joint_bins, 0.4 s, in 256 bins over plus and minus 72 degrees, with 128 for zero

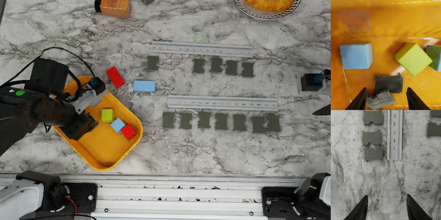R joints -22 87 60 -71 -23 -112, 228 -325 92, 2 39 -92, 100 -3 1, 54. L joints -11 68 34 -45 7 33, 197 247 35, 17 -15 -97, -70 -72 -1, 57. Camera 7 -6 712, 30 6 -95, 2 -100 -5

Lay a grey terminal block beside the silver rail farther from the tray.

128 128 128 128 128 128 149 127 131 126 133 128 127 161
